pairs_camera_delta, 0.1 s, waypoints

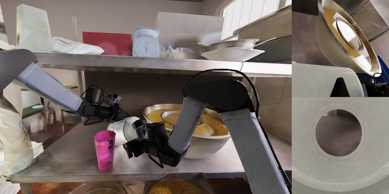R -66 227 541, -66 14 74, 73 -11 67, 92. L -97 99 560, 87 22 45, 49 -55 -68, 0. Camera 391, 3 -98 -19

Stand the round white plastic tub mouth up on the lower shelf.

R: position x=+5 y=+29 z=-2 rotation rx=-4.3 ry=+0.7 rz=-4.2 grip=+1 | L: position x=+0 y=+36 z=+4 rotation rx=-5.5 ry=-1.8 rz=+2.4
